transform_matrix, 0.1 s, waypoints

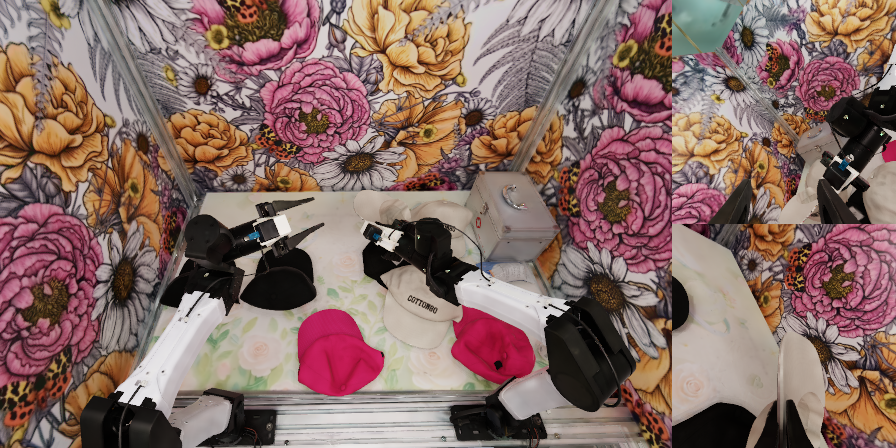R 402 -53 229, 81 54 -24, 52 -45 72, 6. L 275 100 420, 28 -94 19, -68 -34 -65, 48. Camera -133 58 866, 65 0 -76, -2 -100 -1
right matrix: -0.279 0.520 0.807 0.402 0.710 -0.455 0.538 -0.053 0.647 0.723 -0.242 0.229; gripper: 0.006
left matrix: -0.674 -0.683 0.281 0.275 -0.050 -0.337 -0.940 0.100 0.737 -0.648 0.193 0.420; gripper: 0.048

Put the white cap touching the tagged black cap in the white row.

right matrix: -0.331 0.472 0.817 0.402 0.567 -0.592 0.573 -0.054 0.754 0.653 -0.072 0.276; gripper: 0.001
left matrix: -0.575 -0.774 0.263 0.281 0.012 -0.330 -0.944 0.100 0.818 -0.540 0.199 0.427
